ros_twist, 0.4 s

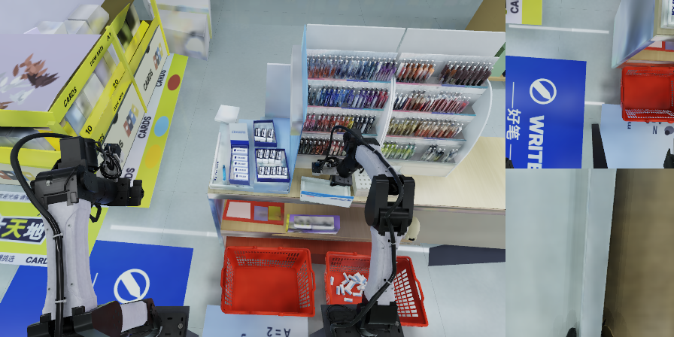R 477 -293 17, 8 22 -97, 99 -11 6, 13. L 277 350 297, 44 -1 -90, -2 -100 0, 92. Camera -94 16 955, 56 -1 -83, -1 -100 0

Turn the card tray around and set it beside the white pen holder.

right_twist: {linear: {x: -0.002, y: 0.001, z: 0.014}, angular: {x: 0.00, y: 0.01, z: 0.00}}
right_gripper: {position: 0.011}
left_twist: {linear: {x: 0.000, y: 0.000, z: 0.000}, angular: {x: 0.00, y: 0.00, z: 0.00}}
left_gripper: {position: 0.092}
